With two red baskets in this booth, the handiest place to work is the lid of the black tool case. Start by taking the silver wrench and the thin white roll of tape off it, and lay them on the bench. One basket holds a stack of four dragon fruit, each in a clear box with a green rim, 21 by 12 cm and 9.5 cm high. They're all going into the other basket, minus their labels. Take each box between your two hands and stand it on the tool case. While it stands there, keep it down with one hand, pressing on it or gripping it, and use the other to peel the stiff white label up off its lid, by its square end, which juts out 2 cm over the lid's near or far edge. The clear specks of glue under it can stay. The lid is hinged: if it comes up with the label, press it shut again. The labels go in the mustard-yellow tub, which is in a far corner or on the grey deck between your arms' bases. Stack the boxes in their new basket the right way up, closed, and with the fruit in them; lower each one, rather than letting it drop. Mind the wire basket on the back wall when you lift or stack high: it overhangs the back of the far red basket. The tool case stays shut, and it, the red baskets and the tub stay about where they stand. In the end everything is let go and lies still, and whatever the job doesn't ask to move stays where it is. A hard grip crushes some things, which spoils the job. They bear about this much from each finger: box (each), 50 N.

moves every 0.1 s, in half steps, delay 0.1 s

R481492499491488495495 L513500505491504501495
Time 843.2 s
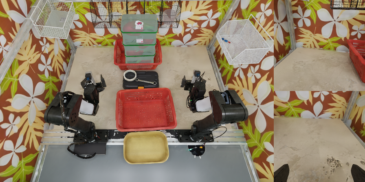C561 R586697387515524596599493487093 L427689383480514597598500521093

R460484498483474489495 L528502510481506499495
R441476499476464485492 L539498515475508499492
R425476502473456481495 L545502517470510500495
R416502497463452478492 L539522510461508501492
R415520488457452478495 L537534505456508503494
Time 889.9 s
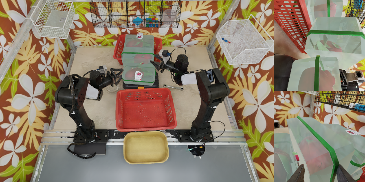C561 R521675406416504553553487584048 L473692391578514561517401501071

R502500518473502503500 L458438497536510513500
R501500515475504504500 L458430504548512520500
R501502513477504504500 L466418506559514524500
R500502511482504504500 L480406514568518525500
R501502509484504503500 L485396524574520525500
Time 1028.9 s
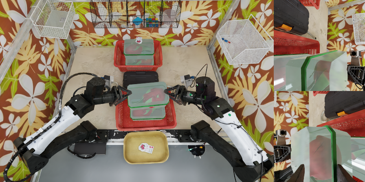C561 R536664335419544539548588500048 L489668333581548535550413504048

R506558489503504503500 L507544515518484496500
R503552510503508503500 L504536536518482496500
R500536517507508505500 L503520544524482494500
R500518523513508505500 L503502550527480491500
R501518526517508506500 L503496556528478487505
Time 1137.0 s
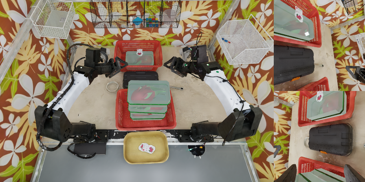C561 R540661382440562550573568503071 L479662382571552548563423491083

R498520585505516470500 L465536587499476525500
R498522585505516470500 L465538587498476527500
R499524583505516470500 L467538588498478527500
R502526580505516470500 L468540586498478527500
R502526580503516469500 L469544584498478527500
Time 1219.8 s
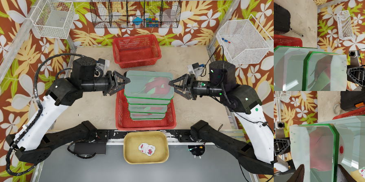C561 R535632330418545535547588496048 L488634334582547532550413499048

R501504549515518499500 L507500539512484496500
R502504552513518499500 L507498543510484497500
R501502554511518498500 L507500543508484496500
R501502554510518497500 L507500543508484496500
R501502554510518497500 L507500543508484496500
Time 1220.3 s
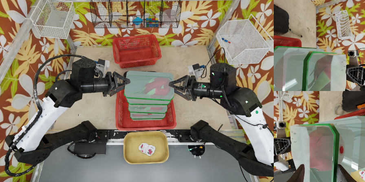C561 R535632329417544535546589498048 L488634334583546532549413498048

R501502554510518497505 L507500543507484498500
R500502553510518497500 L507500543507484498500
R501502554510518497500 L507500543507484498500
R501502554510518497500 L507500543507484498500
R501502554510518497500 L507500543507484498500
R501502554510518497500 L507500543507484498500
R501502554510518497500 L507500543507484498500
R500502553510518497500 L507500543507484498500
R500502553510518497500 L507500543507484498500
R500500500500500500500 L500500500500500500500
hold
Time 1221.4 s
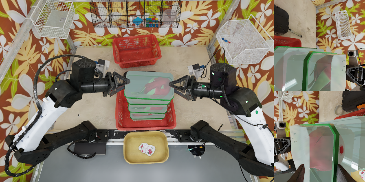C561 R535632329417544535546589498048 L488634334583546532549413498048

hold
R501500509 L501500509
R501500515500506500500 L502498518502494501500
R501500515500506500500 L502498518504494501500
R501500515500506500500 L502498518504494501500
R501500515500506500500 L502498518504494500500
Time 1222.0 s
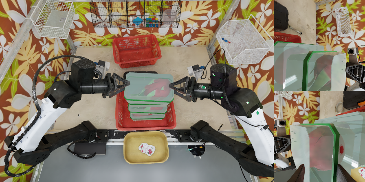C561 R535632328416544533546589499048 L488635332584546529549413498048

R501500515500506500500 L502498518504494500500
R497492514500506500500 L505492517504494500500
R494482515 L506486517504494500500
R494472515 L508476518504494500500
R494460517 L509468516504494500500
R494454521509502499500 L508460518507496498500
R495450526513500500500 L508458518510496497500
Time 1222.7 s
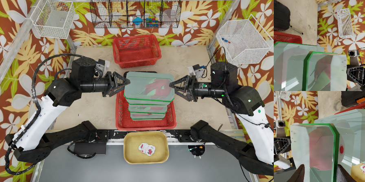C561 R535629327417546532546588492048 L488632333582548530550414502048

R496456533515498501500 L509464522510496497500
R498464540516496502500 L509470527510494497500
R499470544516494502500 L509476527510494497500
R498474546519492501500 L509478529510494495500
R497476544521492501500 L507480526512496496500
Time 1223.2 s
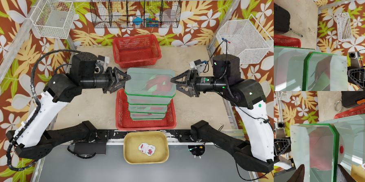C561 R536627332417547530547588490048 L489630336580550533551414505048

R496476539523492502500 L507482526513498494500
R497482531523494502500 L509488521515502495500
R498488527523496502500 L508492518515504495500
R499498521523498500500 L510500514515504495500
R498504516523498502500 L508504512515504495500
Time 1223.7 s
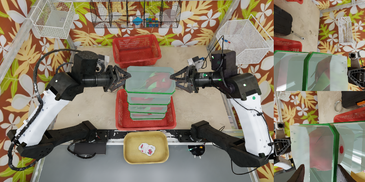C561 R536629335416548527547588490048 L489632338579550535551415507048

R499498515525498501500 L507498509515506493500
R499492515525498501500 L508492507515506493500
R499494515523498500500 L508494507514504492500
R499500515523498500500 L507498505513504494500
R499498515521498501500 L507496505511504493500
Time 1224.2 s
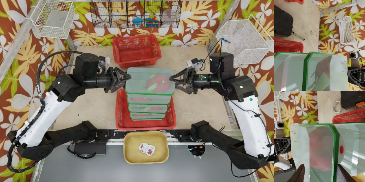C561 R536631335416546528546588493048 L489634339580549536551414503048

R500502513517500500500 L507500505507502494500
R501508509513500499500 L506504502505502493500
R499506508511500498500 L506504500504502495500
R500506511511500498500 L506502502
R500506513510502497500 L507502505
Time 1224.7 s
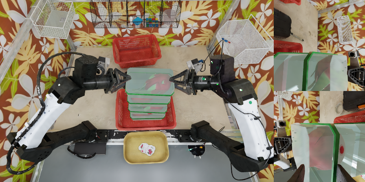C561 R536632335415544529545589497048 L489634338580548536551414501048

R500506513510502497500 L507500505
R500506513510502497500 L507500505
R500506513508502496500 L507500505
R500506513508500496500 L507500505
R500506513508500496500 L507500505
R500506513508500496500 L507500505
R500506513508500496500 L507500505
R500506513508500496500 L507500505
R500506513508500496500 L507500505
R500506513508500496500 L507500505
R500506513508500496500 L507500505
R501502513505502498514 L505500508501498496514
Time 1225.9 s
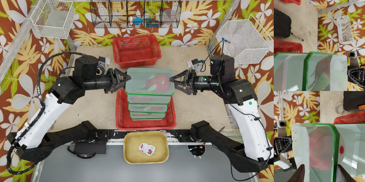C561 R536632335415544530545589497047 L489634338580548536551414501048

R501500513503504499500 L501498513503496499500
R505498515503506497512 L499494515503494499512
R509494516506508496500 L491490514504492500500
R515490516506508496512 L484484513504492500512
R522484517508508495510 L476478512506492500511
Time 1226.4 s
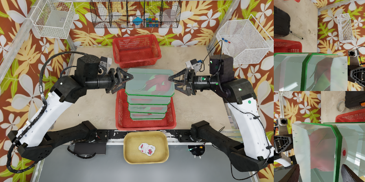C561 R535631334413543526543590496068 L490635338581548533550414501068

R536480513508510495506 L462472511506492500506
R546476508511508493500 L449474511506490502500
R556482523510506491500 L434474522508492503500
R558488541508502490500 L428482533508494503500
R553506558508500484500 L427496548507496509500
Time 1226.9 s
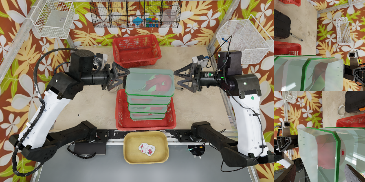C561 R543626340414541531542591495073 L483630344580546537549413504073

R548518565508498479500 L433506548507500515500
R540520549511496476500 L446506536507504515500
R532524550516498468496 L447516538508502524500
R526526550521500461500 L448526543510500531500
R526530557520502456500 L447522544511496534500
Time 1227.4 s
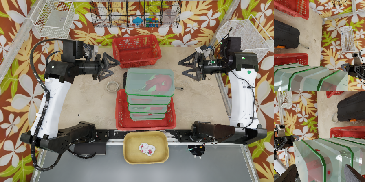C561 R548630354417547529548588496070 L473632356576553537556417504073

R529538571520506452500 L442528553511492538495
R535542583523508449500 L435534561510488542495
R537540580523508449500 L434534559510486542495
R537540584524508447495 L431538564509486544495
R537540590525510445495 L429540565510486547495
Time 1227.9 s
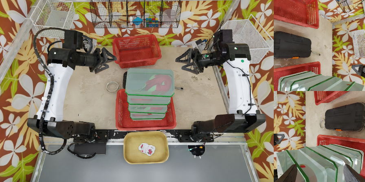C561 R549637366427561530564577502068 L467637367566564540569427502067

R536536586526510448495 L431534564511484545500
R535540590525510450494 L434538563511484545500
R534540594526510448495 L435538566510484547500
R532540597525510450500 L436536568511484545500
R529542600525510450500 L442538575513484545495
